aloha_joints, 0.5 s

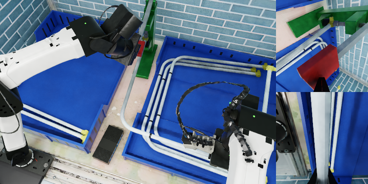R joints -7 64 62 -88 2 -94, 151 -327 173, -2 -4 -100, 100 -5 -2, 13. L joints -42 111 114 -52 -18 -109, 411 0 267, 66 -19 -73, 70 -21 68, 0. Camera -63 -160 800, 50 17 -85, 29 -96 -1
[-0.735, 1.943, 1.987, -0.913, -0.315, -1.907, 0.00, -0.116, 1.113, 1.074, -1.530, 0.036, -1.634, 0.13]

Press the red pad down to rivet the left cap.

[-0.784, 1.790, 1.910, -0.765, -0.471, -1.816, 0.00, -0.112, 1.112, 1.091, -1.540, 0.029, -1.630, 0.00]
